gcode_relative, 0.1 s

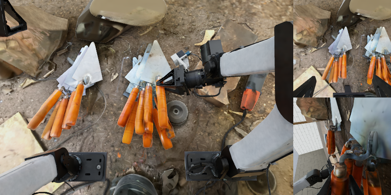R 261 -55 141, -2 92 -40, -12 -40 -91, 29. L 272 271 423, 44 -2 -90, 0 -100 2, 95. Camera 59 -4 667, 29 0 -96, -1 -100 0

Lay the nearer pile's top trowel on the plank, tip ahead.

T1 G91 G1 X6.0 Y-19.9 Z2.6 A0.2 B0.2 C-3.1 S0.0
